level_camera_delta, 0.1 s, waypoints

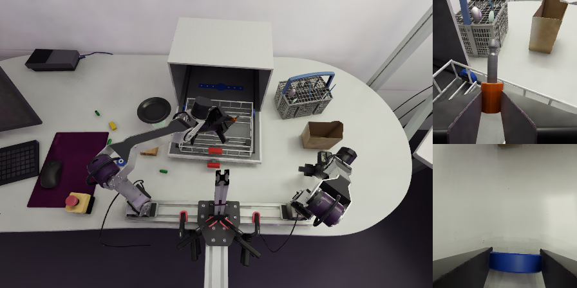R 416 892 359, 4 91 41, 99 1 -13, 40. L 65 719 495, 73 51 45, 44 16 -88, 16. Camera 920, 1 88 48, 100 -1 0

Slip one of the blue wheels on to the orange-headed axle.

R472448507494495511460 L510497494520518501484
